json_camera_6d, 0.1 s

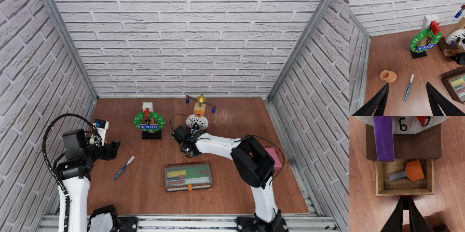R 93 171 966, 11 21 97, 97 19 -15, 11. L -267 108 752, 17 -21 96, 98 15 -14, 73. Camera 896, 0 -62 -79
{"right": {"position": [0.093, 0.171, 0.966], "rotation": [0.217, -0.960, 0.179, 0.970, 0.191, -0.150], "gripper": 0.011}, "left": {"position": [-0.267, 0.108, 0.752], "rotation": [0.118, -0.966, -0.228, 0.978, 0.154, -0.143], "gripper": 0.073}}

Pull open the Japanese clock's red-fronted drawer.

{"right": {"position": [0.092, 0.187, 0.952], "rotation": [0.221, -0.922, 0.318, 0.972, 0.183, -0.144], "gripper": 0.008}, "left": {"position": [-0.266, 0.108, 0.752], "rotation": [0.119, -0.966, -0.228, 0.977, 0.155, -0.144], "gripper": 0.072}}
